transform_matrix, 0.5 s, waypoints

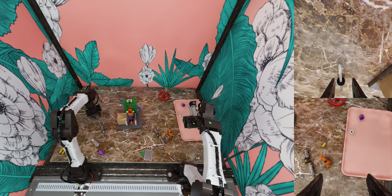R 262 -329 228, 58 8 -81, 15 -99 1, 68. L 358 298 75, -6 -9 -99, 53 -85 5, 29. Camera -122 -60 910, 63 -1 -78, 1 -100 2
right matrix: 0.802 0.154 0.577 0.262 0.133 -0.988 0.078 -0.329 0.582 0.015 -0.813 0.228; gripper: 0.068
left matrix: 0.849 0.525 -0.057 0.358 0.520 -0.850 -0.091 0.298 -0.097 0.048 -0.994 0.075; gripper: 0.029

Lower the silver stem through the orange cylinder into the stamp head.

right matrix: 0.805 0.171 0.568 0.266 0.138 -0.985 0.102 -0.326 0.578 -0.004 -0.816 0.221; gripper: 0.069
left matrix: 0.838 0.528 -0.137 0.341 0.520 -0.850 -0.089 0.296 -0.164 0.004 -0.986 0.064; gripper: 0.028
